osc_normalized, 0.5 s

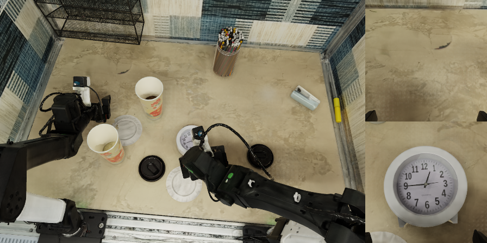R 226 -58 78, 61 24 -76, 37 -93 0, 93. L 396 306 93, 88 -2 -47, -2 -100 1, 93. Camera -19 -21 834, 43 3 -90, 8 -100 1

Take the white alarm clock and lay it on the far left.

[-0.080, -0.031, 0.002, 0.000, 0.013, 0.010, -1.00, 0.000, 0.000, 0.000, 0.000, 0.000, 0.000, -1.00]
